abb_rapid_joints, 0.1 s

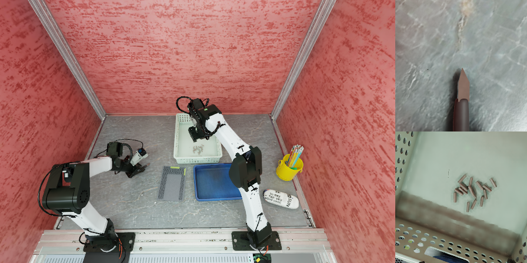R joints 30 125 128 -75 2 6, 425 -68 170, 28 12 -95, 40 -92 0, 56. L joints 2 97 46 -17 27 47, 341 242 16, 35 -43 -83, -77 -63 1, 33. Camera -133 -58 888, 64 -1 -77, -1 -100 0
T_ROB_R: MoveAbsJ [29.8,125.1,127.6,-75.0,1.9,6.0], vmax, fine, tool0;
T_ROB_R: g_MoveTo 56.3;
T_ROB_L: MoveAbsJ [2.3,97.4,46.5,-17.3,26.8,47.1], vmax, fine, tool0;
T_ROB_L: g_MoveTo 33.1;

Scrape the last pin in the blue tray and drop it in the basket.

T_ROB_L: MoveAbsJ [2.4,97.3,46.5,-16.8,27.1,47.1], vmax, fine, tool0;
T_ROB_L: g_MoveTo 35.0;
